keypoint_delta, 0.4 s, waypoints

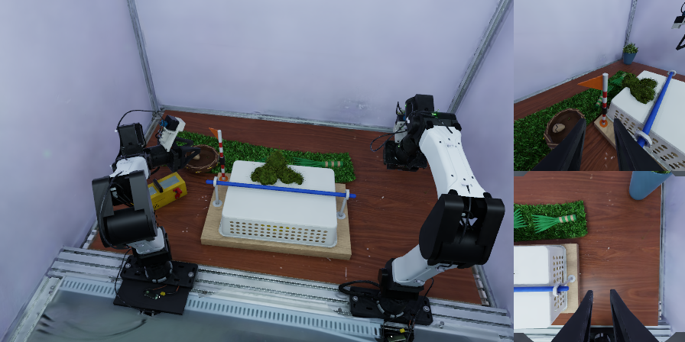R 384 657 684, 6 90 43, 99 0 -14, 26. L -178 674 772, 78 21 59, 61 0 -80, 39. Camera 882, 1 71 71, 100 -1 0

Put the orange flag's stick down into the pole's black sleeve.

R500500500500500500500500500 L500500499504498494499499502
